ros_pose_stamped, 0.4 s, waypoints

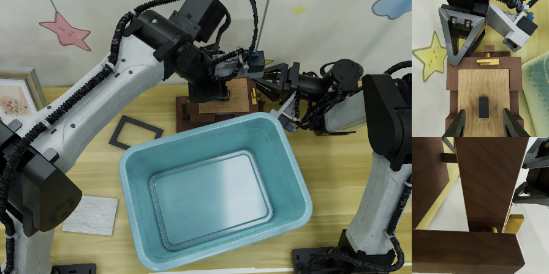R 409 -154 101, 25 97 1, -6 0 100, 20. L 362 -77 150, 7 -51 -86, -100 1 -9, 44. Camera 59 -5 726, 32 -5 -95, -6 -100 3
right_pose: {position: {x: 0.4088, y: -0.1541, z: 0.1012}, orientation: {x: 0.069, y: 0.700, z: 0.702, w: 0.112}}
right_gripper: {position: 0.0201}
left_pose: {position: {x: 0.3620, y: -0.0767, z: 0.1497}, orientation: {x: 0.669, y: -0.693, z: 0.216, w: 0.159}}
left_gripper: {position: 0.0440}

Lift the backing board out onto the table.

right_pose: {position: {x: 0.4088, y: -0.1541, z: 0.1003}, orientation: {x: 0.074, y: 0.700, z: 0.702, w: 0.107}}
right_gripper: {position: 0.0096}
left_pose: {position: {x: 0.3644, y: -0.0754, z: 0.1497}, orientation: {x: 0.668, y: -0.693, z: 0.220, w: 0.160}}
left_gripper: {position: 0.0445}
